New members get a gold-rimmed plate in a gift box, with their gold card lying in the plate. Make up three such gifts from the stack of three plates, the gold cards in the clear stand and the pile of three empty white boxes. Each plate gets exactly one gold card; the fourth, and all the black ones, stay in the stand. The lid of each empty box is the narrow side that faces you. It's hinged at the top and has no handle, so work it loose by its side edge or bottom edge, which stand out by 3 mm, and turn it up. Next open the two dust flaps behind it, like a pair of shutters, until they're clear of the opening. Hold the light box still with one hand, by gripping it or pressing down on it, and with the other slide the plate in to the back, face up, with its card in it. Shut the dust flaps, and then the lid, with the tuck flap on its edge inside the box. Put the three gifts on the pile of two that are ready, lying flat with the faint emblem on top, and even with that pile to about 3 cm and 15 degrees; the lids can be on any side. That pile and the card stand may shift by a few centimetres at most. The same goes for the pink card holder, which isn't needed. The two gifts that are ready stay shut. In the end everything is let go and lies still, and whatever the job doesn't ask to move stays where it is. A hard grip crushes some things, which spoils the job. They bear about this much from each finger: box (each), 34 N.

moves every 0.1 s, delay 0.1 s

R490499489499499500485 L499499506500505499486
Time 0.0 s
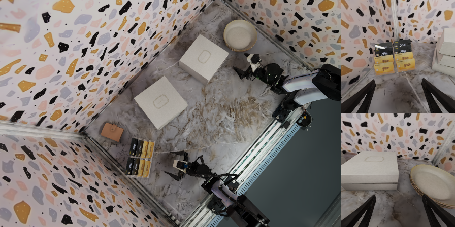C581 R594768368428525565565493575095 L497766235406522525528508596094

R479497478499497499485 L498499512499511498486
R471496470498496499492 L497497518499516498492
R468490472 L496493523499519498500
R469487476498500502500 L497490527500521499500
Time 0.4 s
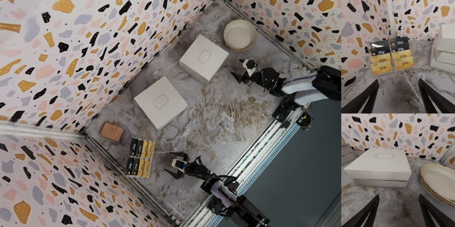C581 R587770358425529559559492580080 L497767237409527533536508593081

R471488476 L498490528500522499500
R472491476497501501500 L499492528499522499500
R471493475497501500500 L500492528499523498500
R471495475497501499500 L500492528499523498500
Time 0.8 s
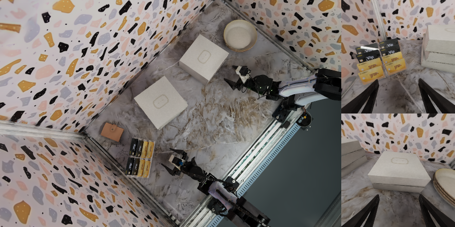C581 R576766348422529555556493583080 L495766243418529548552507585081

R470496474497501499500 L500493527499523498500
R471497473497501499500 L501495527498523498500
R471497474497501499500 L502497526498523498500
R471496473497500499500 L502497526498523498500
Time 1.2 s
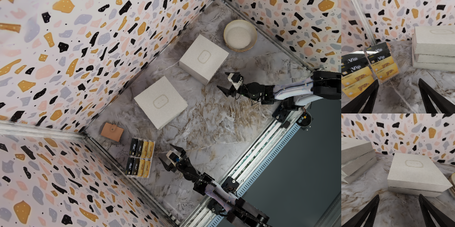C581 R566765338420531551552494585080 L494765249429532562567506574081

R470496473497500499500 L502496525499523498500
R470496472497500499500 L502495525499523498500
R470496471497500499500 L503495525499524498500
R470497471497500499500 L504495525499524498500
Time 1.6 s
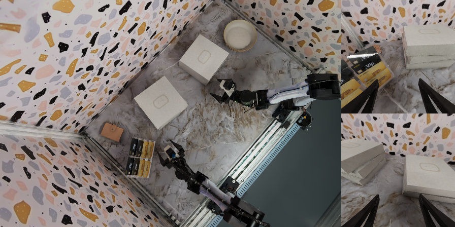C581 R556764328419533547549495587080 L493764256443535574580504560081

R470497471497500499500 L504496523499523498500
R470497471497499498500 L505497523499523497500
R470497470497499498500 L505497522499523497500
R471497470498499498500 L505497521499523497500
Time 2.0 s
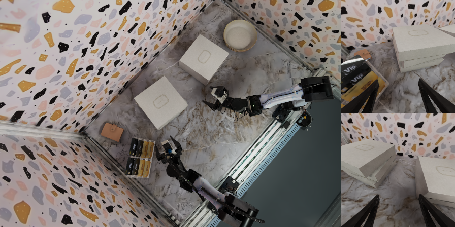C581 R545763318417535543545497589080 L492763262459538583590502544081

R470498469498499498500 L505497522499523497500
R471499469498499498500 L504498523499523497500
R471498470497499498500 L504498523499523496500
R472498473498499498500 L503499522500518497500
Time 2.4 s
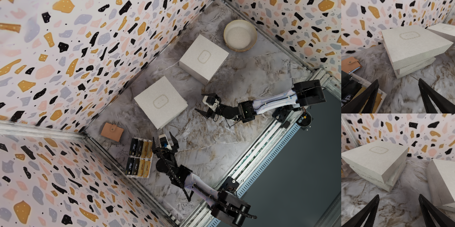C581 R535762307416537539541498591080 L490762269476540588597501526081

R474498477498499498500 L504500520500514497500
R478500481 L504502518501510497500
R482501484498500498500 L503501516501508498500
R487501487 L504499515501507499500
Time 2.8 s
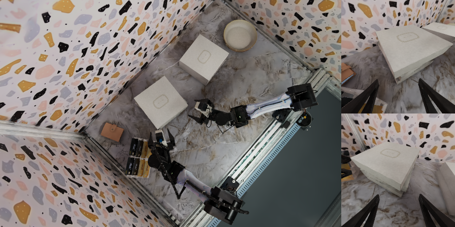C581 R527761301415539536539499592080 L487763273483542589598499520080

R488500494 L506497511501507499500
R489500500 L506496508502506500500
R489500503 L506496506502505500500
R490500503 L506497505502505500500
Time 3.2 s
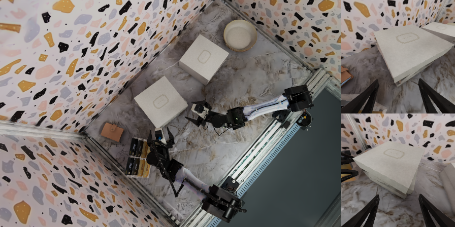C581 R524761299416540536539499592080 L487763275484542589598499518080

R489500504 L506497505502505500500
R488499506 L506497505502505500500
R488499507 L505497505501504500500
R491498505 L504498504501503500500
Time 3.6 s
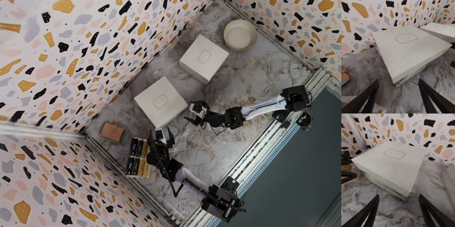C581 R522762300416540536539499592080 L488763276486541590599498516080

R494498503 L503499502
R495498502 L501500501
R495498501
R495498501
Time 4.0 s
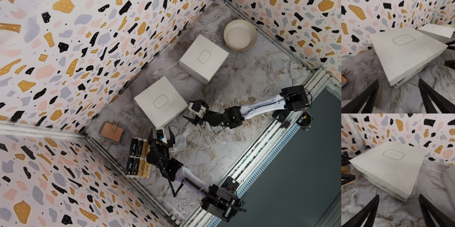C581 R522762301416540536539500592080 L489762276488540591599498514080

R495498502
R496498502
R498500502
hold
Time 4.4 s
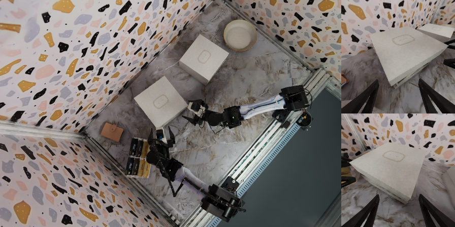C581 R521761301416540536540500592080 L489762276488540591599498514080

hold
hold
hold
hold
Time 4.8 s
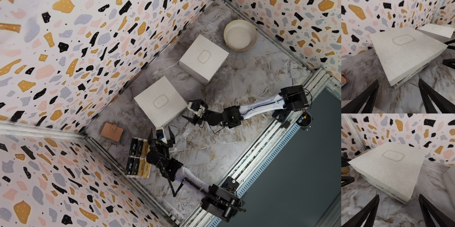C581 R520762301416540536539500592080 L489762277488540591599498514080

hold
R498502503 L499501504
R495504506 L498501509
R489504501 L504501513
R484501495 L510500514
R486500486498496501500 L513497511502502499500
R492501481497492499500 L513494506504504498500
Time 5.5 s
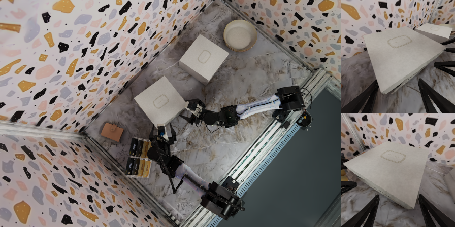C581 R516763302416540538541499591080 L491763281490541591599498512080

R496501482496492499500 L512495503504505498500
R497501483496492500500 L512495503504505498500
R497496484497493500500 L513491503504505499500
R497491484497493501500 L513486503504505499500
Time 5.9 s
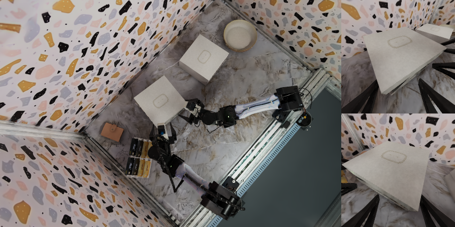C581 R516763302417541537540499592080 L491763281490541591599497512080

R501491485497489501500 L519487501503501499500
R505491487497485501500 L526488499503497499500
R509491487496481502500 L532489498503493499500
R511488486496479503500 L534489500503492500500
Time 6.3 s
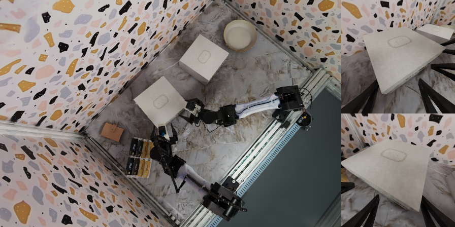C581 R518766303416544532535498594080 L494763279486541590599496517080

R510482485496478506500 L531489501503490500500
R508478484496478507500 L527490501503489501500
R508477481496477508500 L525489500503487501500
R507475481496477508500 L523490500503487501500
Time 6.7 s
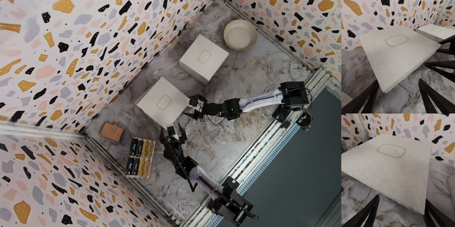C581 R522767307414547521523498597080 L503763279477543587596496527080

R507475480496476508500 L523490500503486501500
R507475480496476509500 L522490499504486502500
R505478477496480509500 L515494499504490502500
R502482475497484509500 L508497500505494502500
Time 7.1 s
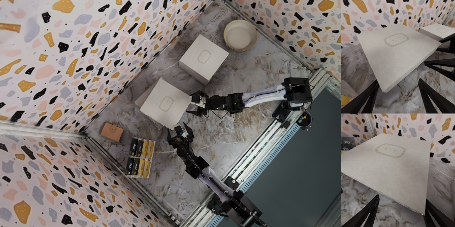C581 R524767309412547510511500599080 L510763278466544583592497539080

R504482485499490508500 L493497492504493503500
R507482497500496508500 L485497484502491504500
R510482504500497507500 L483497480502493503500
R512481509500498507500 L482496477502494503500
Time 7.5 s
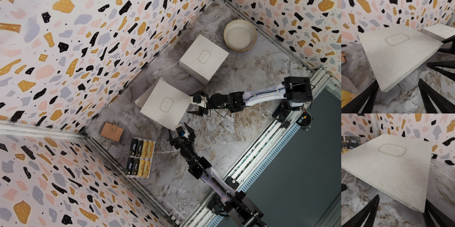C581 R525768308411546506506500600080 L508764277463544582590497543080

R514479509499503504500 L487481486500502503500
R516480505499509501500 L497465498497511503500
R514482499499509500500 L503461506497513503500
R519489498498513496500 L502461514497517503500
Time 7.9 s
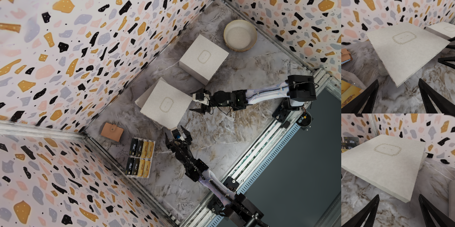C581 R528765311411545510511500599080 L504757276466545583592499539080

R522495497497515492500 L503476516493519501500
R523497499497518490500 L500487521490522499500
R522493501497520490500 L498494524488523498500
R510489506498517494500 L499500524487524497500
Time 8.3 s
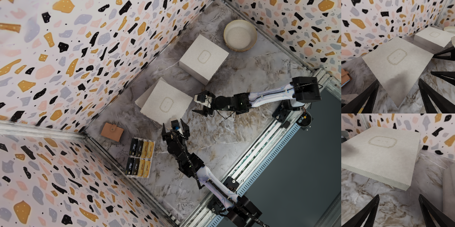C581 R533768309419555520524499597080 L502748285481548586598504519080

R502488510498514496500 L500502524487525497500
R500489510499510499500 L501502524487526497500
R502495505499506499500 L503502523487526496500
R506502503500504498500 L507505512490519496500
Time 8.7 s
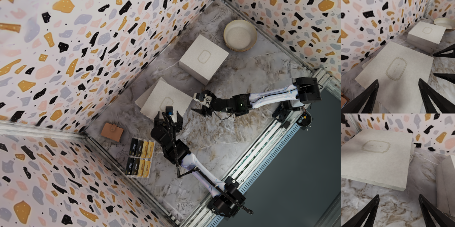C581 R532764311422557527532500595080 L497745296500557582600505496080

R506503502500503498500 L511507508490517495500
R504502502 L515508507491516495500
R503500502 L510504512492516496500
R502500501 L510505508493514496500
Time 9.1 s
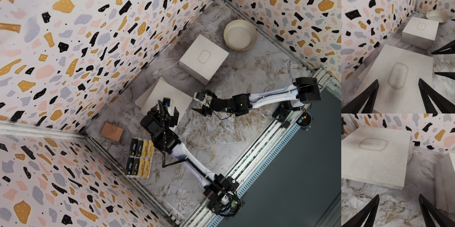C581 R533765311424558528534500594080 L496744302512563577598504481080

L511511501494510495500
L512514496495507495500
L511515496496505495500
L508513499497505496500
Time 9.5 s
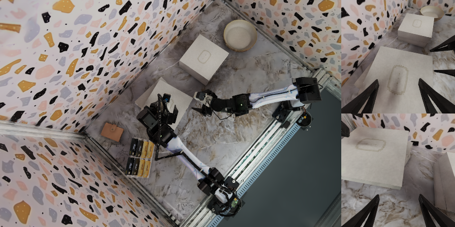C581 R533765312424558529535500593080 L497747303519566572596501474080

L506512501498504497500
L505511502499504497500
L506508500499503497500
L505505500500503497500
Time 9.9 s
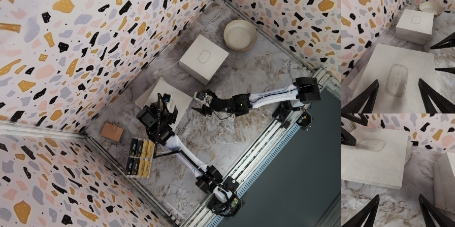C581 R533765312424558529536500593080 L497750304521567571596500471080

L506502499500502497500
L505501500500502497500
L505501499500502497500
L505501499500502497500
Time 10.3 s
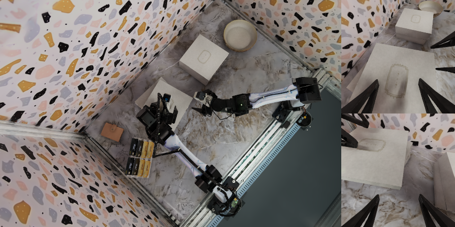C581 R533765312424558529536500593080 L497750304522567571596500470080

L505502499
L504502499
L502501500
hold
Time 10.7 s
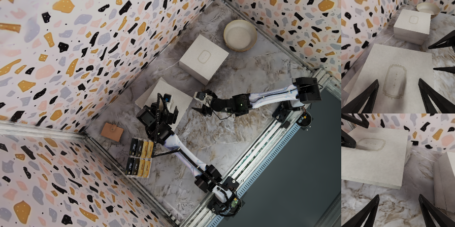C581 R534765312424559529536500593080 L498751304524567570595498469080

hold
hold
hold
hold
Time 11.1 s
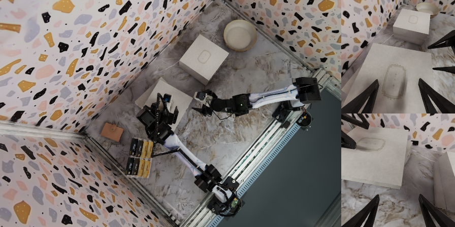C581 R534765312424559529536499593080 L499751304525567570595497469080

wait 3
R499497498499499502489
R498495496498498503489
R499495499499499502494
R498493502500501502500
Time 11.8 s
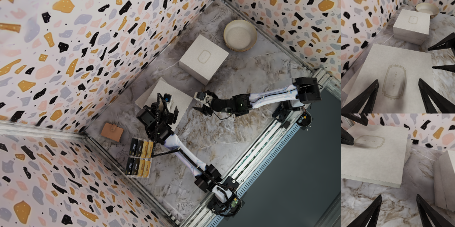C581 R534766312425559529535499594070 L499751304525567570595497469080

R499492505502502502500
R500493507503503501500
R502494509504504500500
R503495510504505500500
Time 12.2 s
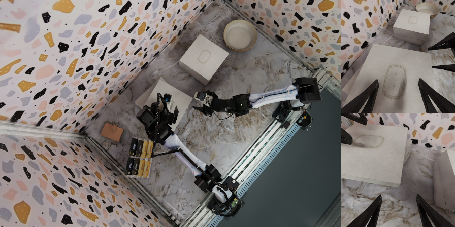C581 R534766313425559530537498593070 L499751304525567570595497469080

R504496511505505499500
R504497511505506498500
R505497512506506498500
R505497513506506498500
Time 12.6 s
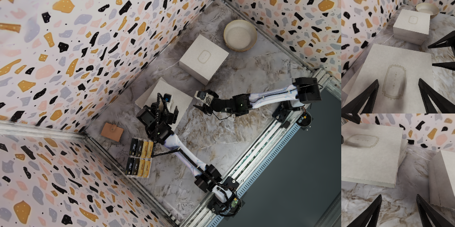C581 R536767315428559536540494591070 L499751304525567570595497469080

R505496513506506498500
R506496513506506498500
R506496513506507498500
R506495514507507498500
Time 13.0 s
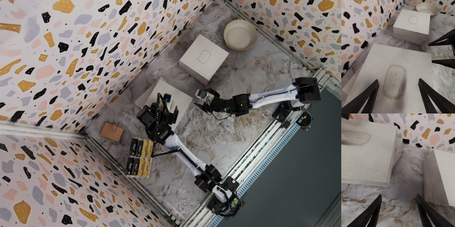C581 R538767318431559542544489589070 L499751304525567570595497469080

R507495514507507498500
R507495513507507498500
R504494507505504499500
R501494500502501500500
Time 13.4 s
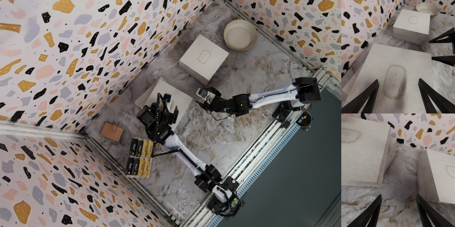C581 R539767321434558548549484586070 L499751304525567570595497469080

R497493495500499501500
R496493491499497502500
R494492487498496503500
R493491484497494503500
R491490482496494504500
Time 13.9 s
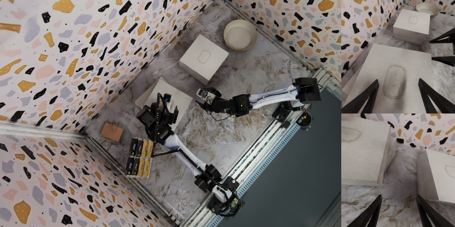C581 R539767319433558547547484587070 L499751304525567570595497469080

R490489482496494505500
R490488482496493506500
R489487481495493506500
R489487482495493506500
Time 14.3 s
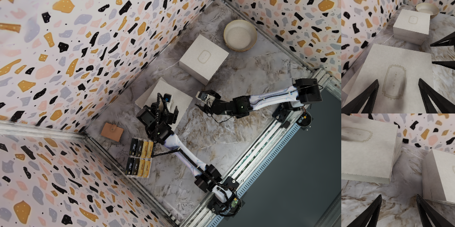C581 R538766315430558541543488590070 L499751304525567570595497469080

R490488481495493506500
R489488481495493506500
R489488481495493506500
R490488481495493506500
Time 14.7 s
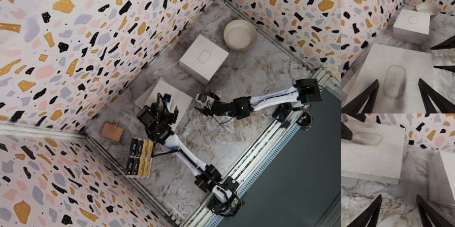C581 R536766311427558535538493592070 L499751304525567570595497469080

R490487481496493506500
R490487480496493506500
R489487480495493506500
R489487481495493506500
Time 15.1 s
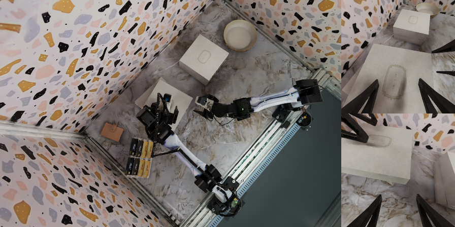C581 R535765306424558529533496594070 L499751304525567570595497469080

R489487481495493506500
R489486481496495507500
R489484480497496508500
R490479485501500510500
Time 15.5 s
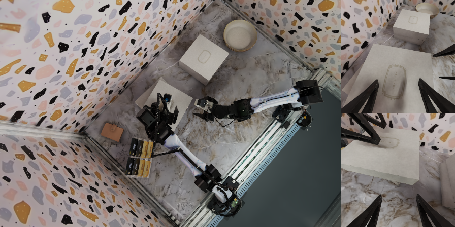C581 R533764302421556524529500596070 L499751304525567570595497469080

R492475490505505511500
R491472497505508513500
R490470502505509514500
R486470507501507514500
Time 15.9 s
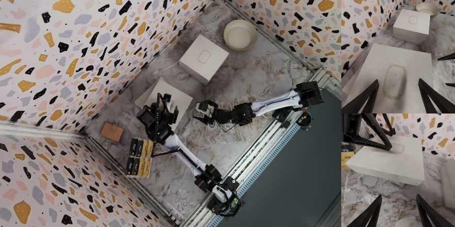C581 R533760299418549529532498595070 L499751304525567570595497469080

R484470509498505514500
R486476506498503512500
R489480504498502509500
R491484504499502507500
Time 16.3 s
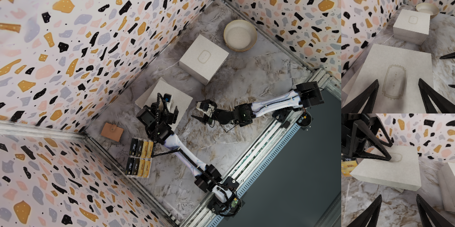C581 R531756300415543530534501594070 L499751304525567570595497469080

R493487504499502505500
R493487505499502505500
R493488505499502505500
R493488504499502505500
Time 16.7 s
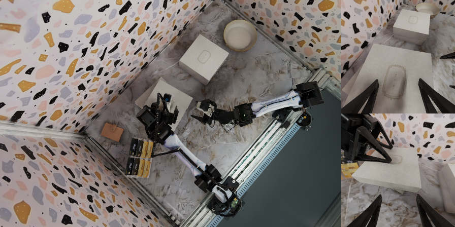C581 R530755300415542531534501594070 L499751304525567570595497469080

R494490502499501504500
R496494500
hold
hold
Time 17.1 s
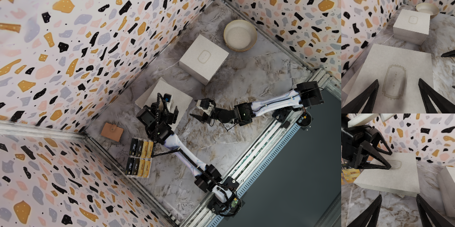C581 R529752301413539531535504594070 L499751304525567570595497469080

R500503500
R500503500
R500503500
R500503500
R500503500
R500502500
R500502500
R500503499
R498502501499498500500
R496501502497497500500
R494500503496495501500
R493500502495494501500
R495499498496495501500
